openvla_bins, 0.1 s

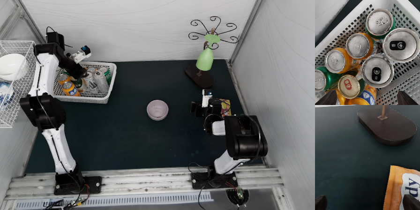R 233 -9 994, -11 -46 88, 99 -3 11, 89. L -394 -178 932, 14 10 99, 71 69 -17, 74. Camera 892, 0 -54 -84

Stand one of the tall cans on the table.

128 128 128 128 128 128 255 128 128 128 127 128 128 213
